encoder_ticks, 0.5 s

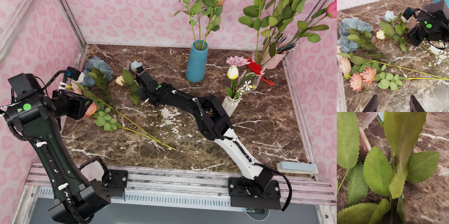R joints 52 151 125 -23 17 13, 436 176 23, 61 32 -72, 51 -86 5, 2. L joints 36 55 71 -78 36 47, 208 333 281, 66 -24 -72, -34 -94 0, 40. Camera -122 28 871, 46 3 -89, 6 -100 0
2637,3764,3465,1790,2242,2198,2,2463,2673,2861,1161,2453,2582,40

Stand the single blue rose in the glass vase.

2648,3711,3446,1872,2296,2196,0,2463,2673,2861,1161,2453,2582,40
